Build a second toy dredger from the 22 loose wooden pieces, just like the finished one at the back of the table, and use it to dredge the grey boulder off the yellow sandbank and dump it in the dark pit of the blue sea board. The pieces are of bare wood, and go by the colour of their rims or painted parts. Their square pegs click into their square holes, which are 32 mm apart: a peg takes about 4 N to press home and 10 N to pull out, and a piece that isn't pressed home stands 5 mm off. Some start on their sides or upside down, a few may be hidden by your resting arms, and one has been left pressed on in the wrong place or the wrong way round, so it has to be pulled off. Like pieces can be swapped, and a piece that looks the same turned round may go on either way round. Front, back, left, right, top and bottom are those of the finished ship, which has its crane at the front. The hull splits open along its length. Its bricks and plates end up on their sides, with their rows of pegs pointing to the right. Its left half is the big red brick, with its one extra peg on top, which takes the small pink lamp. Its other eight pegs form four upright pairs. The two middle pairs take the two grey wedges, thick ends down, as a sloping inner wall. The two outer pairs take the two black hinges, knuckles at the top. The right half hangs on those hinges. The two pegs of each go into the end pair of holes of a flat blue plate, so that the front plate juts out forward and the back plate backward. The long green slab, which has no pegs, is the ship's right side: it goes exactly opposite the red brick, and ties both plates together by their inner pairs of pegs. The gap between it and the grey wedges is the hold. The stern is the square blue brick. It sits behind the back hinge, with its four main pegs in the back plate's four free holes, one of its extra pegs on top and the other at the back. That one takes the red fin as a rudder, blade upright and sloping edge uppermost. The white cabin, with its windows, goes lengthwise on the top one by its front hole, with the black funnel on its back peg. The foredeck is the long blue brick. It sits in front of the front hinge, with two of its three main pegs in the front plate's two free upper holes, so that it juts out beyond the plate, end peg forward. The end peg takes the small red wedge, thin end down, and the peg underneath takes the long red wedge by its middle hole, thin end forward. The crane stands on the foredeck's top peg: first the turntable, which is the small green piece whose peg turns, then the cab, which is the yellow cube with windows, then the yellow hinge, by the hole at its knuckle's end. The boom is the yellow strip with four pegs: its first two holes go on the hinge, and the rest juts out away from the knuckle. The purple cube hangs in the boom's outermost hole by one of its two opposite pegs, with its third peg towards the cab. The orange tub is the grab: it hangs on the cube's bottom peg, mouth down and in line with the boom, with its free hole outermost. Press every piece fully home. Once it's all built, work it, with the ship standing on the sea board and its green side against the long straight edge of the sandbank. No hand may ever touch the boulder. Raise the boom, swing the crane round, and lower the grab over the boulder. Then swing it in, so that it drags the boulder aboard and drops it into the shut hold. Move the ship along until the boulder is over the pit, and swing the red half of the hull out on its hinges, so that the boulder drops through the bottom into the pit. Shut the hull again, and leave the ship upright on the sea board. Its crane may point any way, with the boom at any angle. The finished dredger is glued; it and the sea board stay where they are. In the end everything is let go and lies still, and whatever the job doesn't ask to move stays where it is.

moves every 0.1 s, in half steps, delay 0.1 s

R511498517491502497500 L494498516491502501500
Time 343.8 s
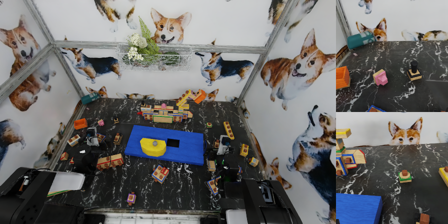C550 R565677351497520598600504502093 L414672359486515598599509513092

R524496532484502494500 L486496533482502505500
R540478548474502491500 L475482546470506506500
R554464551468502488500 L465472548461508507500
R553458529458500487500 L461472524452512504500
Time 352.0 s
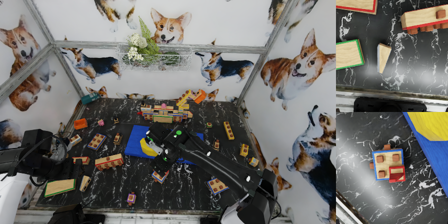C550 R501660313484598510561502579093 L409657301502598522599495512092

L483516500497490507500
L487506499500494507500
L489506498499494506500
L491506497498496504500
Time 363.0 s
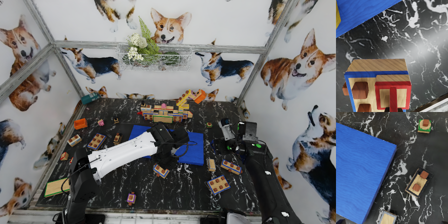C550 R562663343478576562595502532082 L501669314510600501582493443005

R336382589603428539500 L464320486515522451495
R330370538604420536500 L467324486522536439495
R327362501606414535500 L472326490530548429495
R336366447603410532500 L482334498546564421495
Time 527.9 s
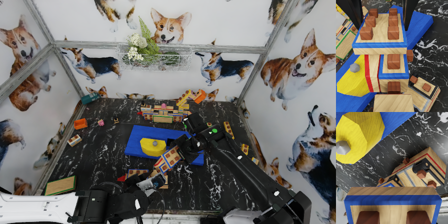C550 R509655321449586510558542430063 L490653298550554568554543427031

L508506504
L508506504
L508506504
L508506504
L504504502
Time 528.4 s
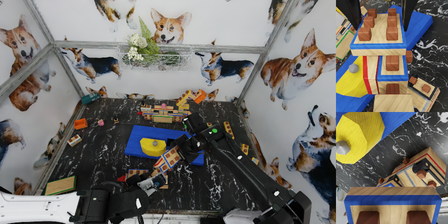C550 R509655321449586510558542430063 L491654299550554568553543427031

hold
hold
hold
hold
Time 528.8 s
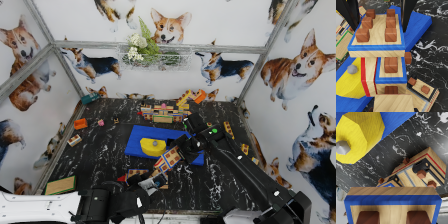C550 R509655321449586510558542430063 L491654299550554567553542427031

L501500504502498499490
L503502508
L504502509
L507504510
L506502506
L504502502
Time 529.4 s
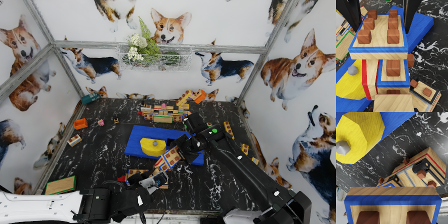C550 R509655321449586510558542430063 L492655300550553568554542427031

hold
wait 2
L500500500516512477490
L499498498533526456490
L497492495547536437490
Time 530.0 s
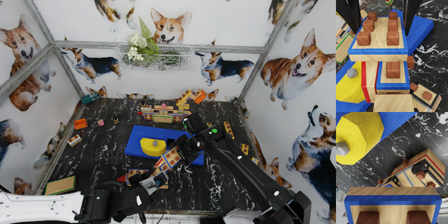C550 R509656321450586510558542430063 L492656300555548569555541427031

R496492501 L502478496555540431490
R494490499 L520446494559544419490
R496492501 L529406490564550401490
R496492501 L520386484559556405490
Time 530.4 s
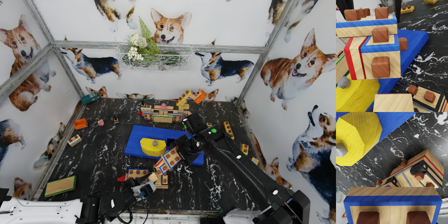C550 R509656321450586510558541430063 L489666302572524565551545427031

R498492501 L508390480550548420490
R498492501 L498390475542540433490
R499492503 L498388468532532444490
R499494503 L502398467524524457490
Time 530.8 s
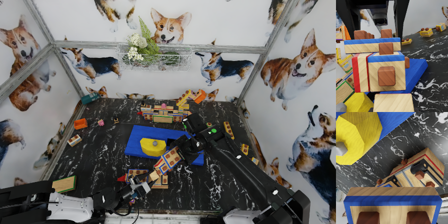C550 R509656321450586509558541430063 L491664304583499555550544426031

R499494503 L503422476518516469490
R502502503 L507432478514514474490
R505506504 L507438478512512475490
R505508504 L507438478510512476490
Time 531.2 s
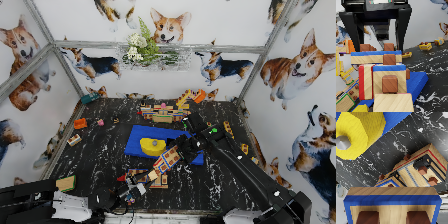C550 R508654321448585509558543431063 L491661303585492552550544426031

R505508504 L505440482510510476490
R503506505 L504440485510508476490
R503506505 L502440489510506476490
R502506506 L500440490510504476490
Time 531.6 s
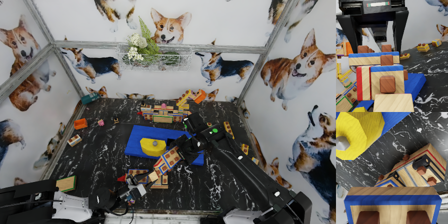C550 R508654320448585509558543430063 L491660302586492550548544425031

R502506506 L500440493509504477490
R502504506 L498442494508502476490
R498504501 L496446498507500478490
R492502491495496503490 L491464504503496483490
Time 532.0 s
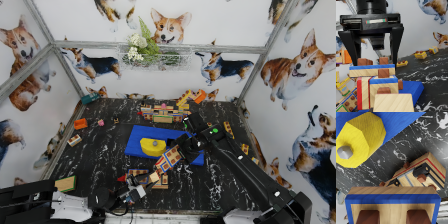C550 R510655323451586513557543430063 L493657300588487546547544424031

R489502488494496506490 L490470507504494485490
R489502488494494506490 L490470507504494485490
R489502488493496504490 L490470507504494485490
R491502487493496504490 L491470504504496485490
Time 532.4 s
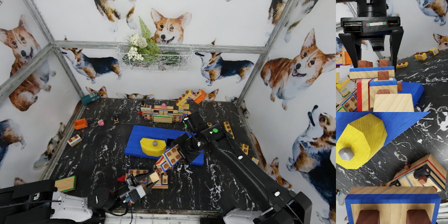C550 R510655323451586514557543431063 L493657300588487547547544424031

R493502486493496504490 L491470504504496485490
R493502486493496504490 L492470503504496485490
R493502486493496504490 L494470506499492491490
R493502486492496503490 L497470509495488496490
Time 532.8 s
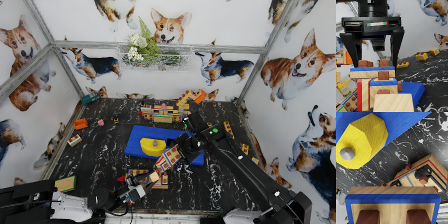C550 R510655323451586514557544431063 L493657300587487547548544424031

R495502486494496502490 L501474512487482509490
R498504487493496500490 L510498518477478527490
R502504489 L509552520464472553490
R509504496 L510634525452468586490
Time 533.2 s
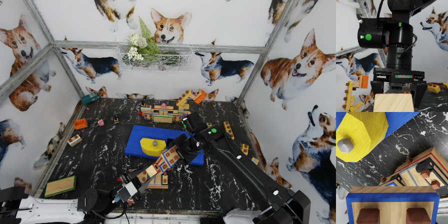C550 R508655321448585510558544431063 L492633299580467550559533427031

R510502500 L510672522445466605490
R509500503 L501664519441462610490
R508500504 L487644513441460610490
R505498504 L474634508440456611490
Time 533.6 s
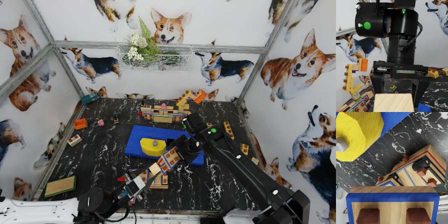C550 R508655320449585508558542430063 L495634300579487559560531426031

R503498505 L465632505441454612490
R503498505 L453632502442454614490
R502498503 L446630503448456610490
R502496503 L441630501455460605490
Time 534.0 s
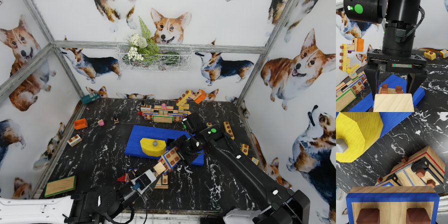C550 R508655321449586509559542431063 L498634299575509565561527426031

R501496502 L433628501464466597490
R499496503 L427624503474472587490
R499496503 L424620505482478577490
R499496503 L425618507491482569490
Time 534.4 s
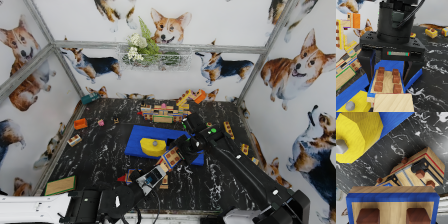C550 R508656321450586509559542431063 L498636298567530568563526427031

L432612507495486561490
L440600507496490555490
L445590508499490552490
L445586508499492549490
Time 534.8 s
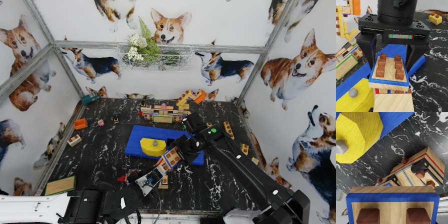C550 R509656321450586509559542431063 L496639298563537569563529428031

L450582507498492547490
L453574505499494544490
L458566502498496540490
L461556500499500534490
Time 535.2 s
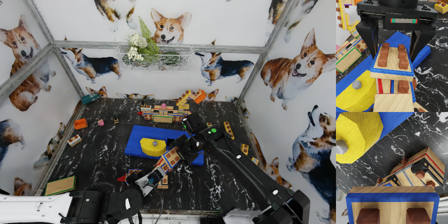C550 R509656321450586509559542431063 L494644299558541571563533429031

L467546501500500529490
L473536499500500524490
L479524497500502517490
L484514498499502513490
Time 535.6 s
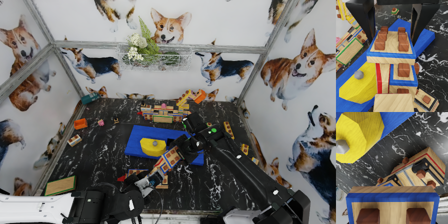C550 R508655321450586509559542431063 L491648299553547571560539430031

L490508500500502507490
L494504499
hold
hold
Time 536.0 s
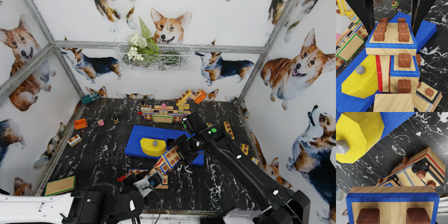C550 R508655321450586509559542431063 L489650299551549571558541430031

hold
hold
hold
hold
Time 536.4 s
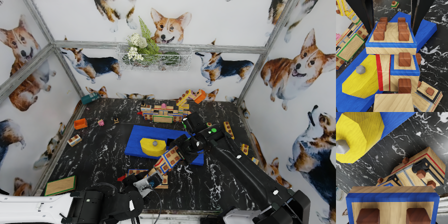C550 R508655321450586509559542431063 L489650299551549570557541429031

hold
hold
L514502495489496512490
L526506492479492526490
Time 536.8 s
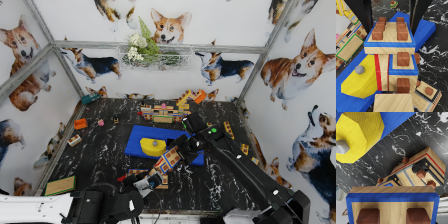C550 R508655321450586509559542431063 L489650298551550570557541429031

L528506495481492522490
L512512499486492515490
L488518503492494510490
L491508504496496505490
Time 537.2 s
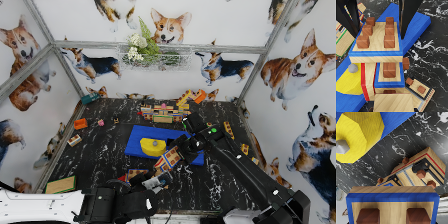C550 R508655321450586509559542431063 L493650297545559567554541427031

L497504502
hold
hold
L499502506498494501490
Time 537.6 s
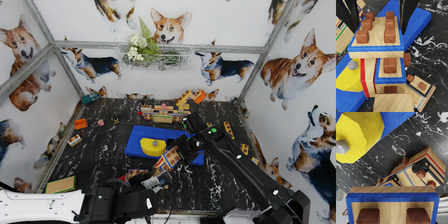C550 R508655321450586509559542431063 L492651297544560567554541427031

L500500507498494501490
L502498506
L502496503
L504494502
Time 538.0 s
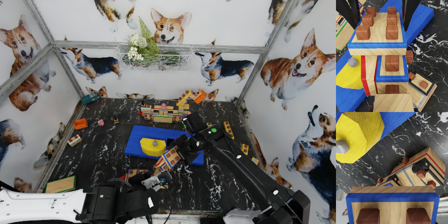C550 R508655321450586509559542431063 L492652298542561567555541428031

L504494502
L504494502
hold
hold
